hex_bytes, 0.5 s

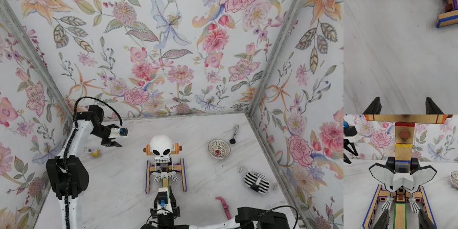R -42 700 271, -4 10 99, 100 -3 5, 35. L -279 748 544, 51 84 18, -7 25 -97, 55. Camera 866, -2 72 70, 100 2 0

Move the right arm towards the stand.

8047EF7E97FF80A7F9A1B53E8727207DC5F6812668
